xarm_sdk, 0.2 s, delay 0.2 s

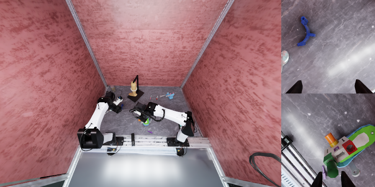R 164 28 164, 12 18 -98, 85 -53 1, 27. L 256 279 167, 26 -18 -95, -51 -86 2, 74. Camera -130 52 873, 64 0 -77, 1 -100 1
right.set_servo_cartesian([164.3, 28.4, 164.0, 179.7, -12.2, 57.8])
right.set_gripper_position(241)
left.set_servo_cartesian([256.0, 278.5, 166.9, 178.6, -18.8, -30.5])
left.set_gripper_position(675)

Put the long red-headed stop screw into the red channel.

right.set_servo_cartesian([163.0, 25.3, 171.2, 179.7, -11.8, 57.7])
right.set_gripper_position(244)
left.set_servo_cartesian([256.2, 278.5, 167.0, 178.7, -18.8, -30.7])
left.set_gripper_position(677)
